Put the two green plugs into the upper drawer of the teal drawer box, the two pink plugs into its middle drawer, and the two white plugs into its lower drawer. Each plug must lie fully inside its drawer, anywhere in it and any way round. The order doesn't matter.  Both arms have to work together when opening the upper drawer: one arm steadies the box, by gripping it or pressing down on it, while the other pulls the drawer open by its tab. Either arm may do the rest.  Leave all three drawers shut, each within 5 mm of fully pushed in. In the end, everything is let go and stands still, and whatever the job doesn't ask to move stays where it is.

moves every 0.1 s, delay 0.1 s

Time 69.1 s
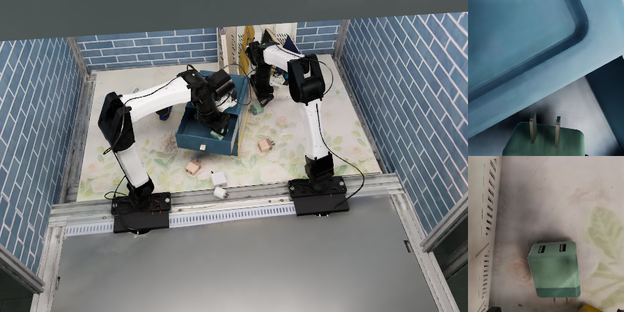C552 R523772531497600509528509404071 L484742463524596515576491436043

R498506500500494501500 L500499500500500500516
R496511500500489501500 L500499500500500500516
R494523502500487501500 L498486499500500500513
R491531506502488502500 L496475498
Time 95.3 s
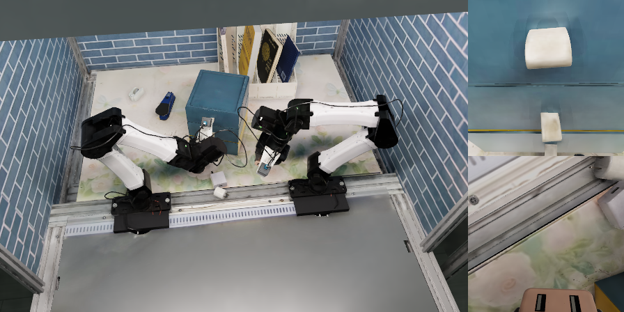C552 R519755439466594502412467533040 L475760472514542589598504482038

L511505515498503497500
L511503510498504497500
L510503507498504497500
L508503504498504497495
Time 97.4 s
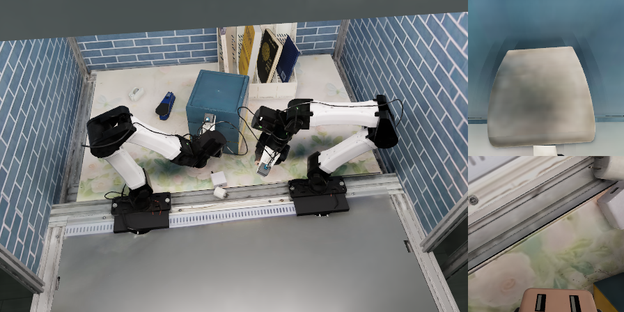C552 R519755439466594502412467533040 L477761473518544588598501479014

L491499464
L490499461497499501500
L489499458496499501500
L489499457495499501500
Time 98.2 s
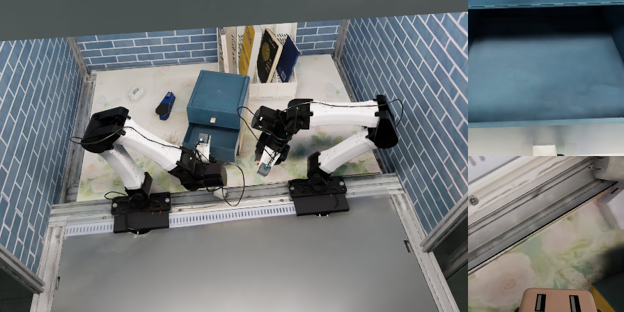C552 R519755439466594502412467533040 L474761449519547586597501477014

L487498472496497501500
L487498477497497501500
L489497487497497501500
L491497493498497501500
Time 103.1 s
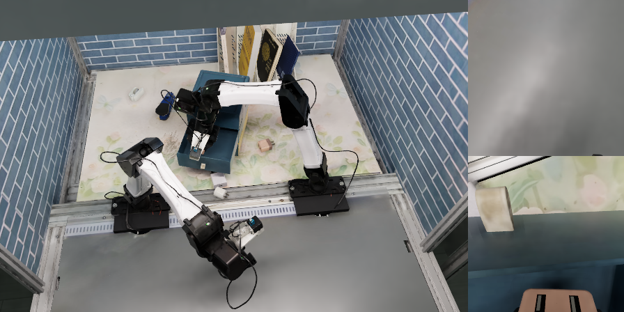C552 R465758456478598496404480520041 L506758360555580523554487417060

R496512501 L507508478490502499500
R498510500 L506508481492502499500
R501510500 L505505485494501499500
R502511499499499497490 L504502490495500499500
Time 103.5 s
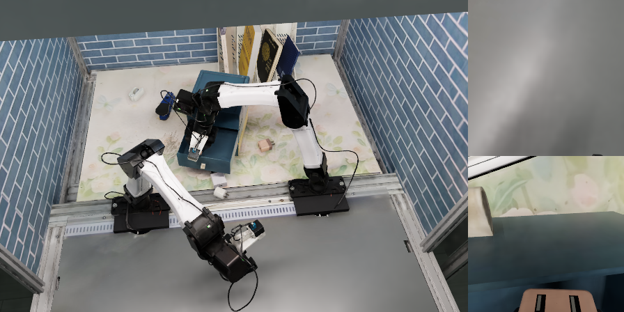C552 R464759457476597497405477520041 L507761356555582517552482416060

R503511499499499496490 L504499495497500498500
R503510499499499497490 L503498498
R502506499 L502498501
R501502500 L500499503
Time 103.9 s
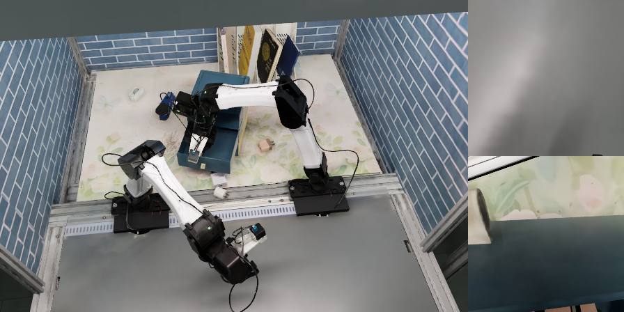C552 R464761456478598496404480520041 L508761354556581514551479417060

L499499503
L499499503
L499499503
L499499503
L499499503
L499500503
L499499503
L499500503
L499499503
L499499503
L500499502
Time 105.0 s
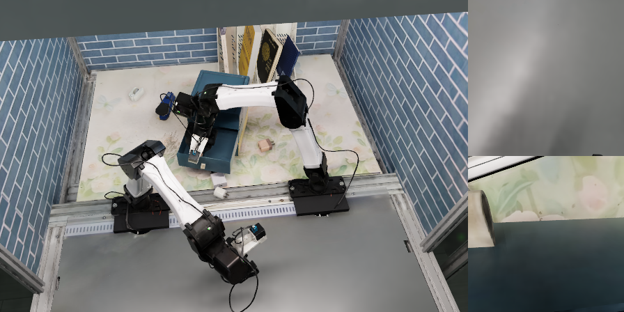C552 R464762456478598495404480519041 L508761354556581514551479417060

L500498501
hold
hold
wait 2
R500498500500501500518
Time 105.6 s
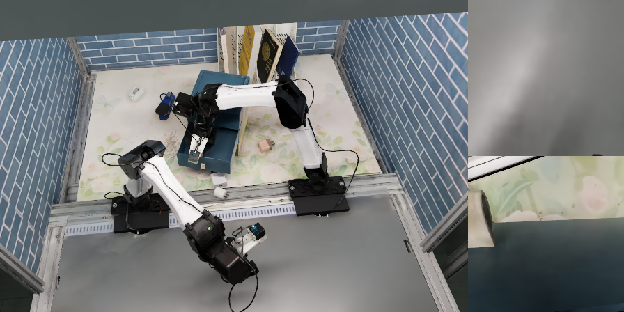C552 R464762456478598495404480519041 L508761354556581515551480417060

R500497500500501500518
R501486500500500500513
R503475501
R510460501500502498500
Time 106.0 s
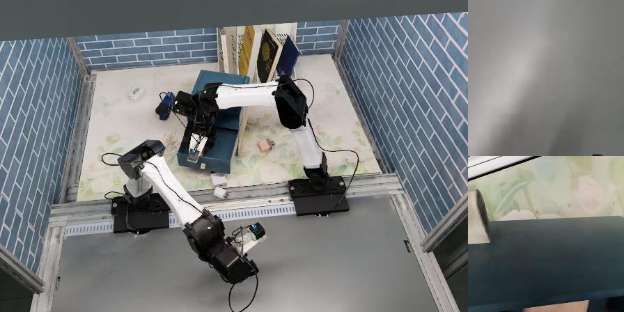C552 R463756457476597496405477519057 L508761354556581515551480417060

R518451500500503496500
R533457497499507493500
R546465496499511491500
R565480494499517488500
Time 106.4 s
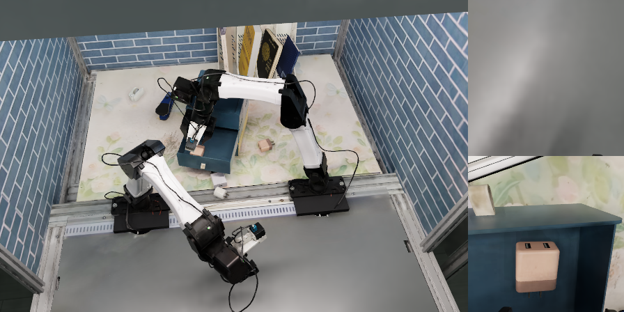C552 R465745456477597496405479522057 L508761354556581515551480417060

R577484494500523489500
R589492493501528491500
R592495492502531493500
R585499498501531497505
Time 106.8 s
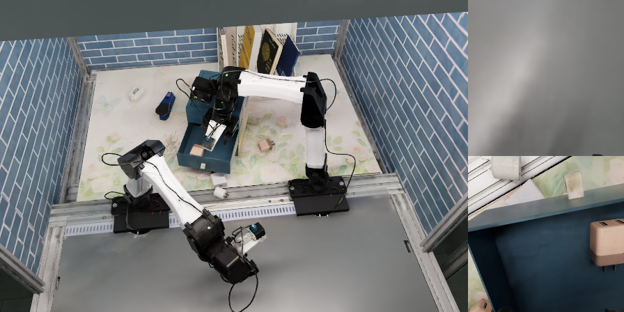C552 R490743452486599498410488543057 L508761354556581515551480417060

R576502504500530501505
R565513518496528503507
R556522527493526504500
R547533539489525507505
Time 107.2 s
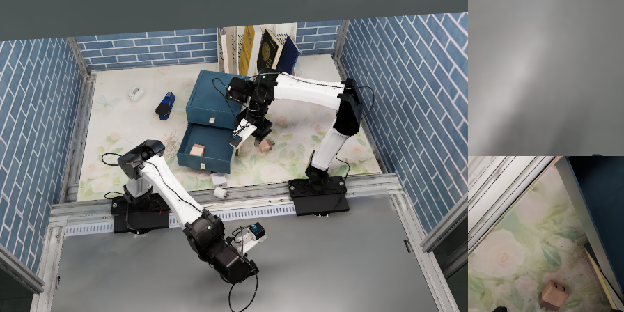C552 R514746457485599499428490569066 L508761354556581515551480417060

R540540544486522511500
R532542545486520514505
R524540544488517516500
R513536538490513516500
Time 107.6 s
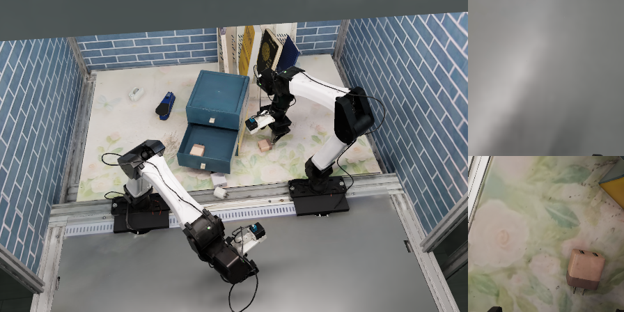C552 R529759474475596491456497590071 L508761354556581515551480417060

R508534533492511514500
R503525524495508512500
R501518518497507510500
R499509508498504507500
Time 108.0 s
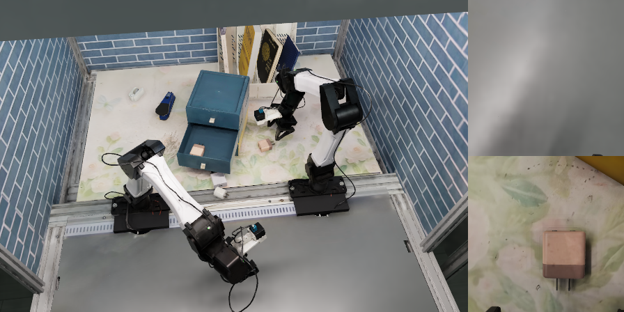C552 R533769485464592488469500595071 L508761354556581515551480417060

R498505500499501505500
R498503495499500503500
R499503492
R501502492
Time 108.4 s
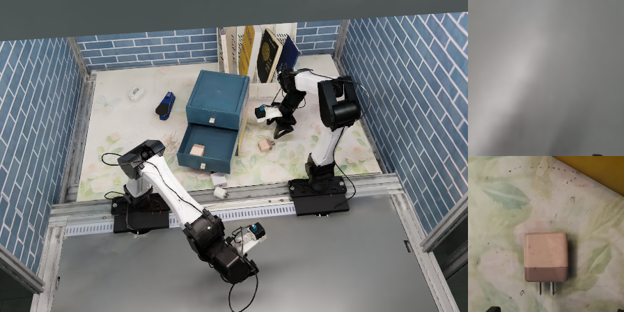C552 R532769487460591489470498595071 L508761354556581515551480417060

R501502492
R501501493
R501500495
R501498497
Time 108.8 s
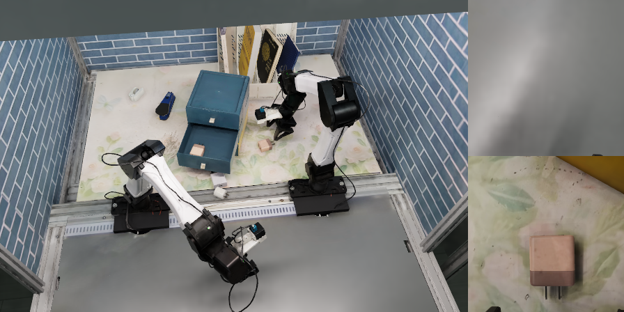C552 R532771485460591487470500595071 L508761354556581515551480417060

R501497499
R501498499
hold
hold
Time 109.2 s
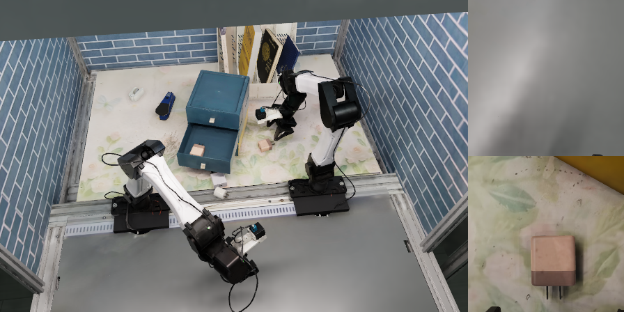C552 R532770485459591488470499595071 L508761354556581515551480417060

hold
R495509498499499499500
R490519499499498499500
R485530499
R481538500500498500500
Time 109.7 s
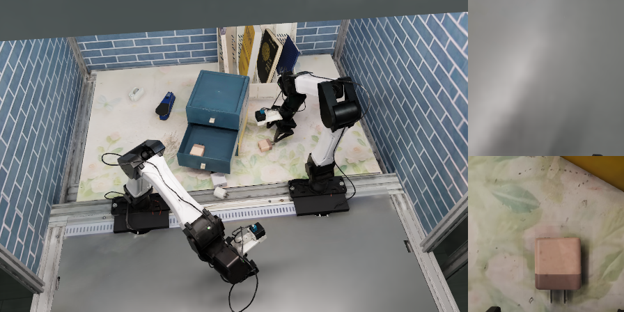C552 R531773483460591486468501595071 L508761354556581515551480417060

R483534501
R484528505
R487518508503501501500
R489514507503501501500
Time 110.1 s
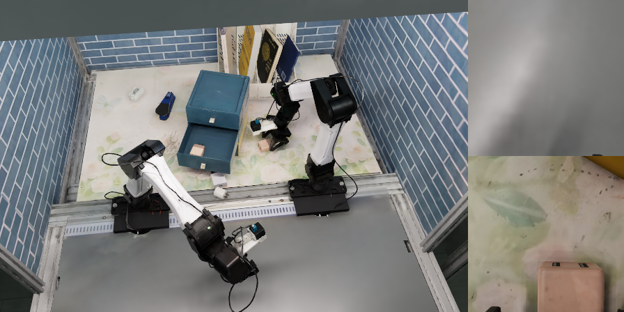C552 R527782482461591484466502594071 L508761354556581515551479417060

R492510506502501501496
R494508504
R495507503500501500493
R495506502500501500495
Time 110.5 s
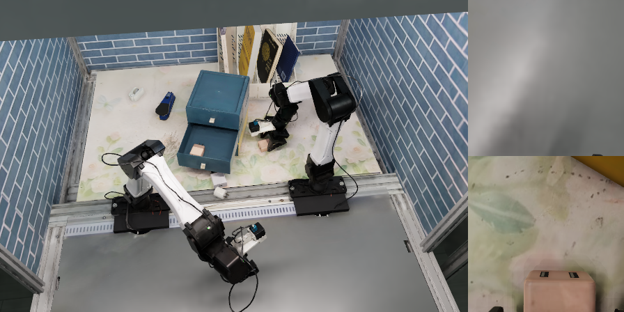C552 R526783483460591487467499594065 L508760354556581515551479417060

R496507501500501499493
R497505501500501499495
R498503501500500500493
R500502502500500500495
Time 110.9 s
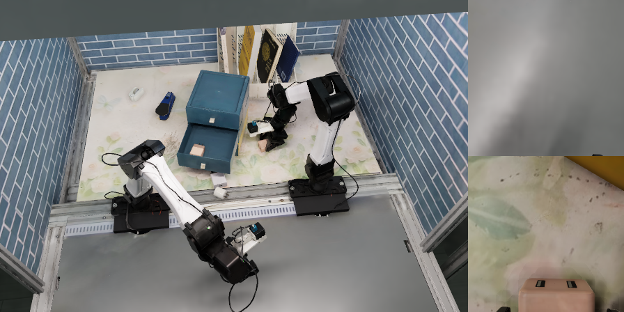C552 R525785483460591486468500595056 L508760354556581515551479417060

R500501501500500500493
hold
R500500500500500500476
R500500500500500500478
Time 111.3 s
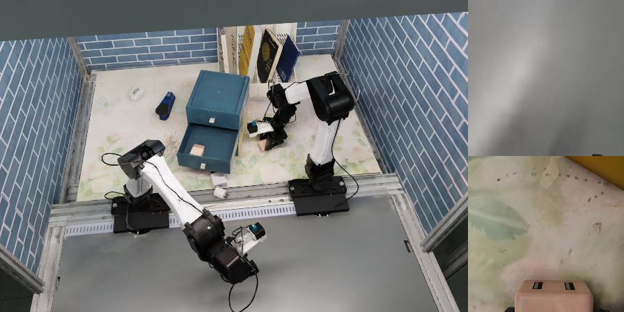C552 R525785483460591486468500595041 L508760354556581515551479417060

R500500500500500500488
R500500500500500500489
R500500500500500500489
hold
R502488501
R504475501
R512463498500499501490
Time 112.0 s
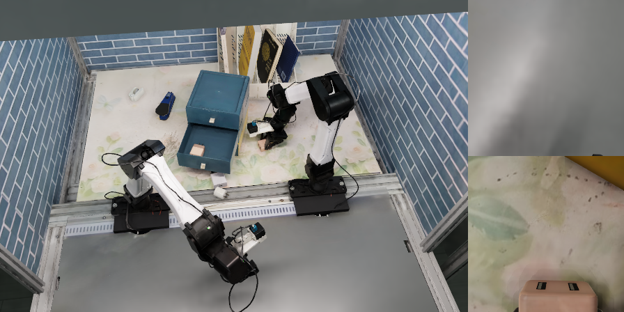C552 R525784482461591485468502595041 L508760354556581515551479417060

R517453496501498503490
R529456482501496506490
R535464467499494509490
R531472454499492511490
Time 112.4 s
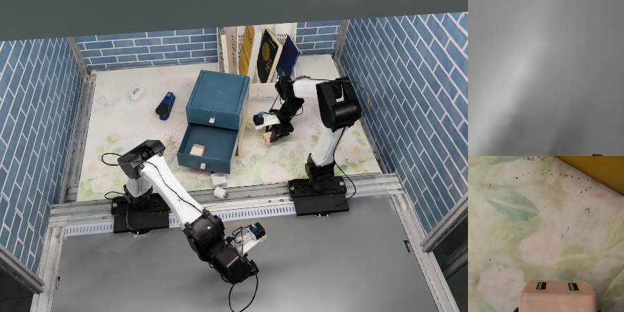C552 R534771481455589490469495595041 L508760354556581515551479417060

R524479445498491511490
R504478446498491507490
R490474451498492503490
R474467458499495498490
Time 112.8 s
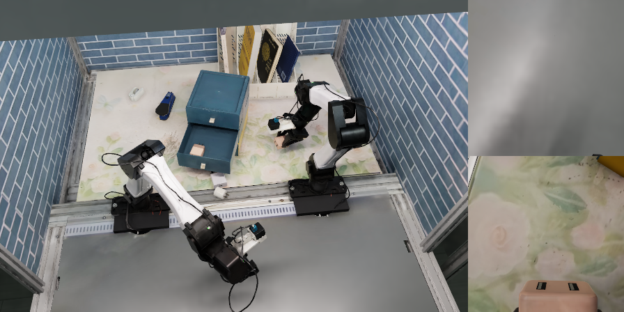C552 R536764467451586488460491591041 L508760354556581515551479417060

R467464462497501493490
R461458468499506490490
R458456475503512488490
R455461473506516487490
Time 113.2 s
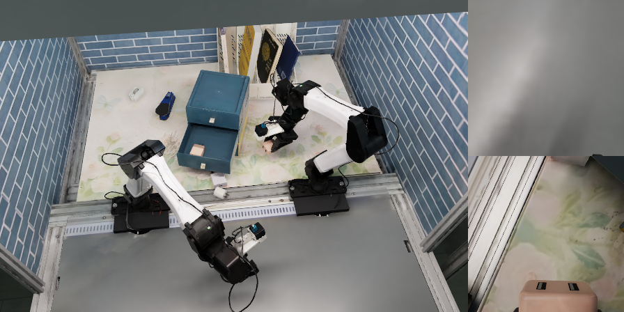C552 R520752453458590484451493587041 L508760354556581515551479417060

R453466472509519486490
R453473479510522487490
R454475488512523489490
R455477505510521492490
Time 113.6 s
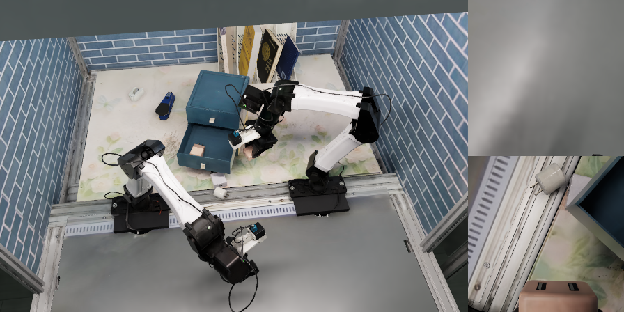C552 R506745441471595491454494589041 L508760354556581515551479417060

R455478516507517494490
R456487529503513495490
R458494535500508496490
R465508537498505496490
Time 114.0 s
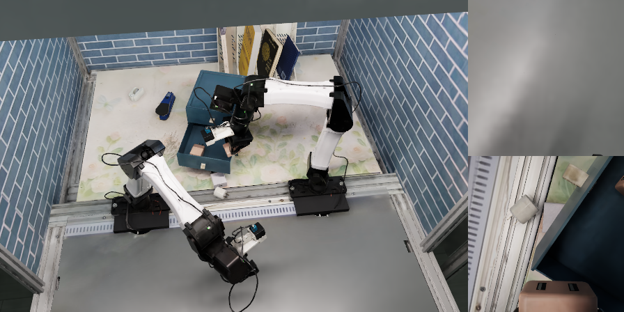C552 R488742448478598497467496594041 L508760354556581515551479417060

R470517534497502498490
R476529522497499500490
R478535516498498502490
R481534509499498505490
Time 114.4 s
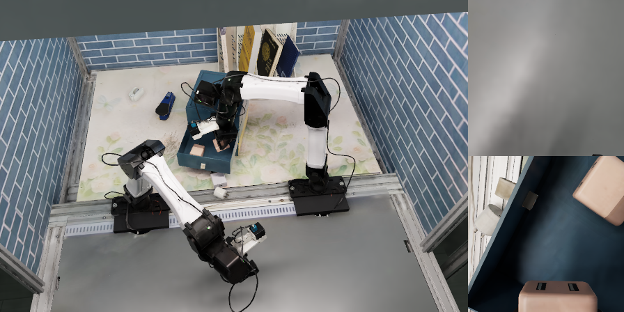C552 R483751455483598493470502595041 L508760354556581515551479417060

R485533506500498504490
R487523504501498505490
R487516505502499506490
R489507505502499505490
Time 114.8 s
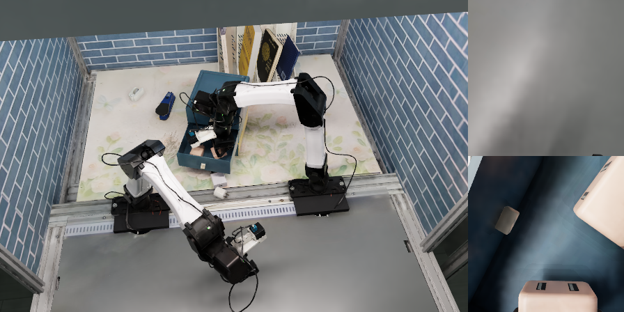C552 R481761454483598491469503595041 L508760354556581515551479417060

R491502505502499504490
R492499505502499504490
R494499504501499503490
R495499504
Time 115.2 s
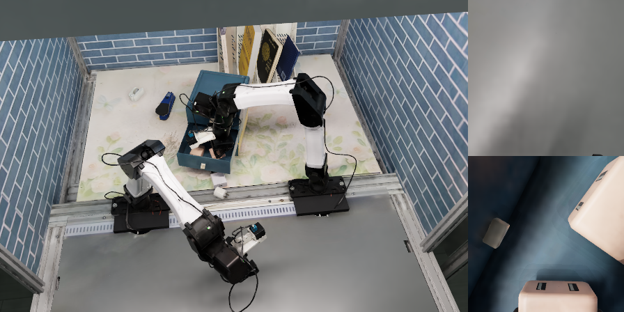C552 R480762455481598492469502595041 L508760354556581515551479417060

R497499504
R497499503
R498500503
R499500502
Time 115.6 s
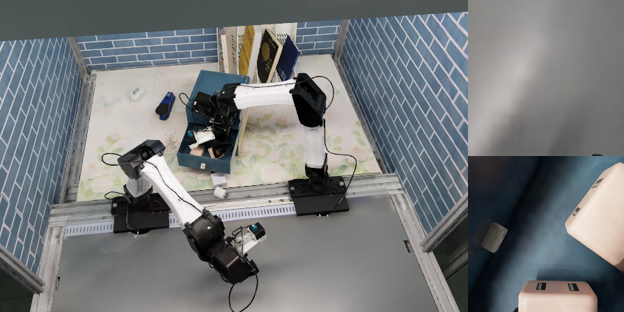C552 R479762455480598492468501595041 L508760354556581515551479417060

hold
hold
hold
hold
R500499500500501500518
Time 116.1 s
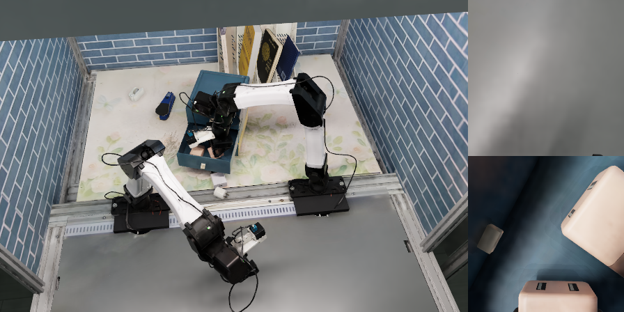C552 R479762456480598493468501595041 L508760354556581515551479417060

R500499500500501500518
R501486500500501500513
R503474500
R506459495502499499500
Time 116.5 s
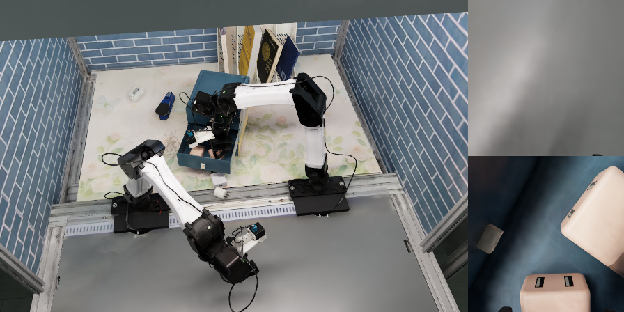C552 R479760456480598493468501595057 L508760354556581515551479417060

R512449490503499498500
R524451475507497494500
R536456462510496492500
R551465449517493490500
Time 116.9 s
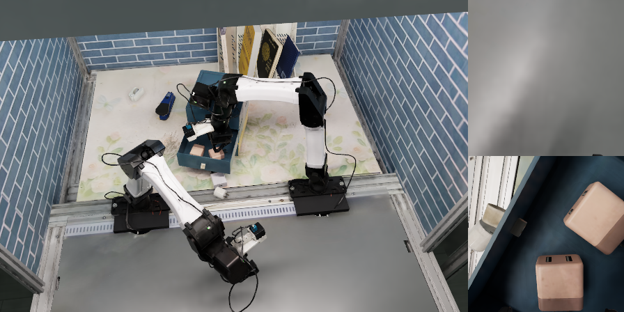C552 R481748450482598495464498593057 L508760354556581515551479417060

R561471446522492490500
R567482455528490492500
R568491466532489494500
R553497486532489497491
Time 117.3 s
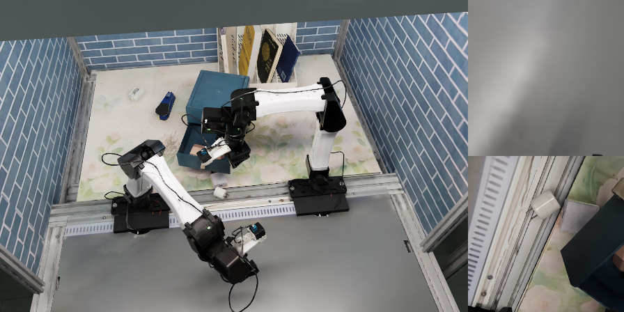C552 R501743426489598515444481581056 L508760354556581515551479417060

R535498498530489500491
R509501509526486498488
R493504513523482495493
R480508514524474488490
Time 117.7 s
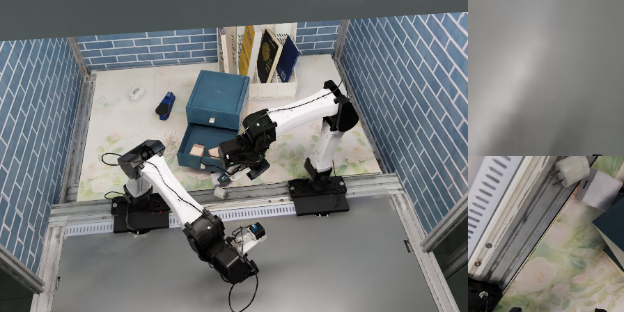C552 R505745425489594532433469568043 L508760354556581515551479417060

R473512511526467483493
R471512508529462482490
R472512507531459482493
R470506507528461481490
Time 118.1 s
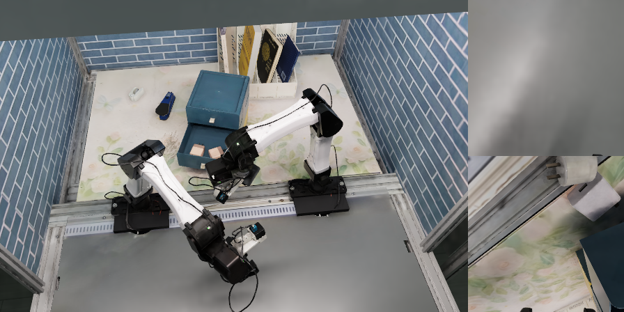C552 R498754426495585553408476530028 L508760354556581515551479417060

R466502508526464481493
R457492510520467479493
R452485510515469477500
R457489514511474479500
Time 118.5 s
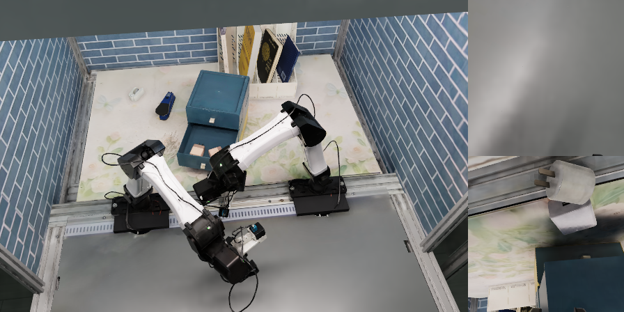C552 R486757425492578561401490500021 L508760354556581515551479417060

R470497520510478479500
R490506525509484483500
R497509525507488488500
R502504528506492494500
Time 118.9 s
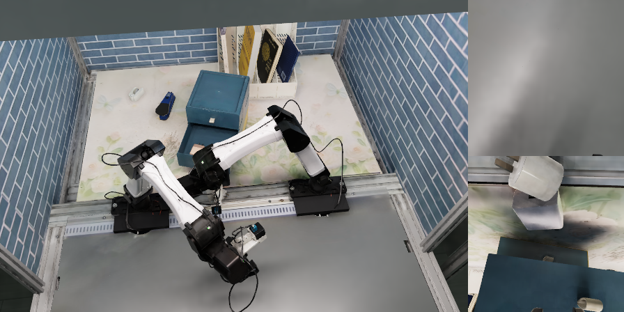C552 R478759431495578563401506485020 L508760354556581515551479417060

R504499530506494497500
R504490535505496500500
R504483538505496503500
R505481543505496503500
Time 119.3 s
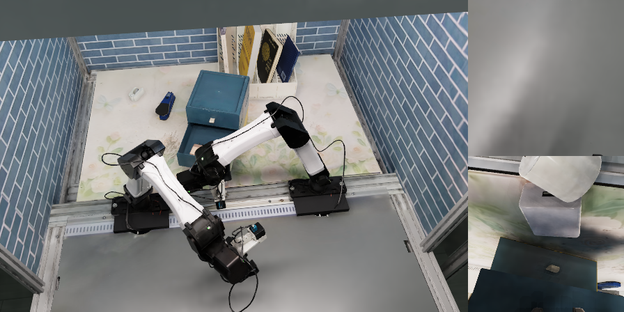C552 R480764440498578563402511483020 L508760354556581515551479417060

R507482548505496502500
R507483550506496502500
R507484551506496501500
R506484548507496501500
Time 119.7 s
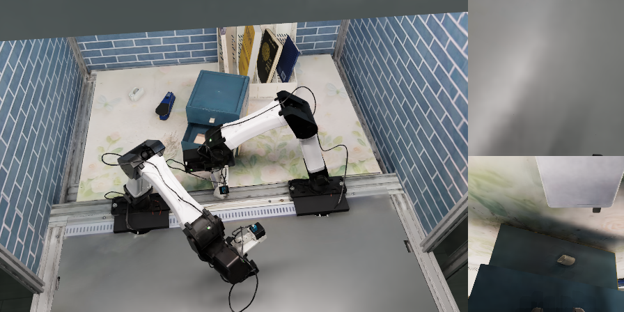C552 R484763454497578562402509484020 L508760354556581515551479417060

R506484545507496501500
R505485541507496501500
R505485538507496501500
R504485532506497501500
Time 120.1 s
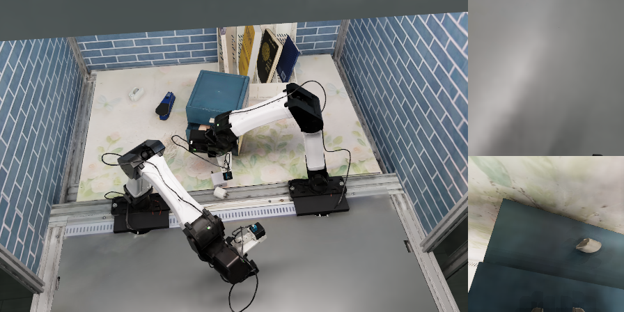C552 R486763466496578562402509483020 L508760354556581515551479417060

R504486527506497501500
R502486519505497501500
R503486514505498501500
R502487509505498501500
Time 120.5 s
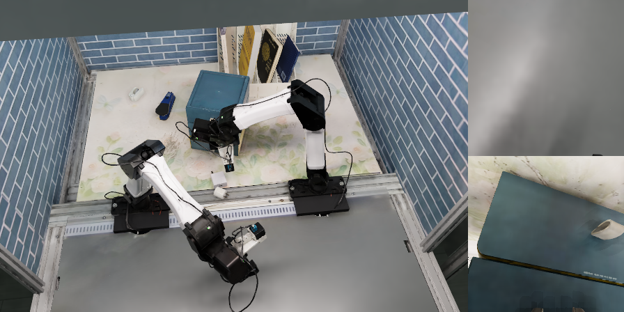C552 R486762473495577563402509481020 L508760354556581515551479417060

R503488507505499501500
R504488505504499501500
R504487505504500501500
R505487505504500501500
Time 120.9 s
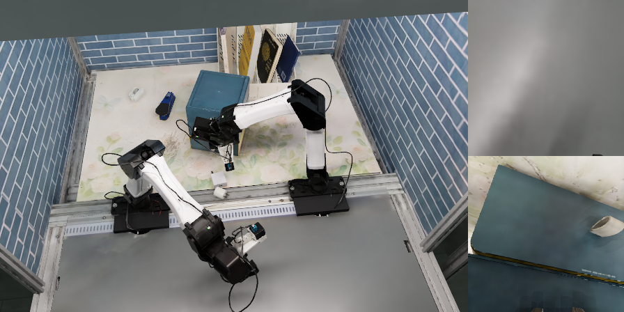C552 R486762473494577564403509480020 L508760354556581515551479417060

R505487505504501501500
R504489505504501500500
R504493504504501499500
R504496503503501498500
